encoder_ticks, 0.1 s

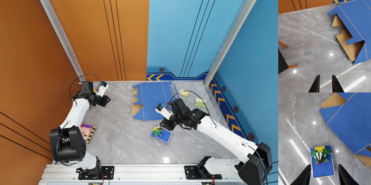R joints 37 72 60 -45 -10 -12, 240 -89 165, 33 45 -83, 79 -61 -2, 50. L joints 6 88 73 -39 27 20, 400 271 181, 55 -40 -73, -44 -88 16, 21. Camera -135 49 875, 65 1 -76, 0 -100 -1
2468,2865,2733,1539,1940,1912,50,2113,3053,2874,1602,2358,2273,21

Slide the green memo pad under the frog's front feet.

2426,2850,2754,1514,1970,1949,51,2073,2996,2796,1660,2410,2289,19
